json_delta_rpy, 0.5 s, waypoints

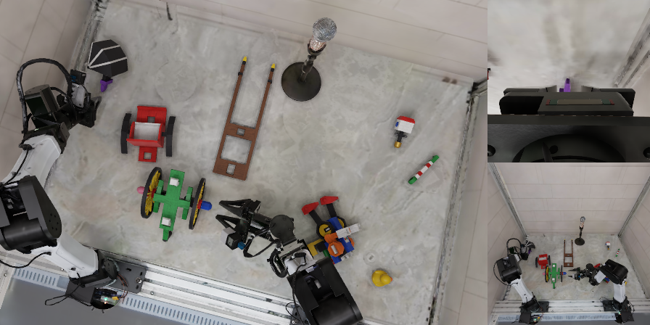R 235 43 74, 12 97 -19, -83 -1 -55, 42. L 451 477 40, 68 -10 -73, 10 99 -4, 28. Camera 236 -15 1139, 13 3 -99, 24 -97 0

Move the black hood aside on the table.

{"right": {"position": {"x": 0.0, "y": -0.1, "z": -0.1}}, "left": {"position": {"x": 12.4, "y": -1.3, "z": 1.1}, "rotation": {"roll": 1.0, "pitch": -2.9, "yaw": -1.3}, "grip": 0.30}}
